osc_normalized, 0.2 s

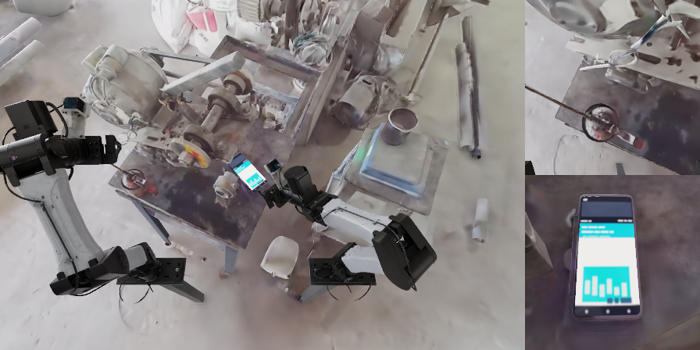R 268 -79 104, 58 54 -61, 67 -74 -2, 92. L 238 368 366, 63 -1 -78, 0 -100 1, 95. Camera -171 -41 978, 48 -1 -88, 0 -100 1

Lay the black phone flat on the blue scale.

[0.026, 0.027, 0.012, 0.024, -0.032, -0.002, -0.98, 0.000, 0.000, 0.000, 0.000, 0.000, 0.000, -1.00]
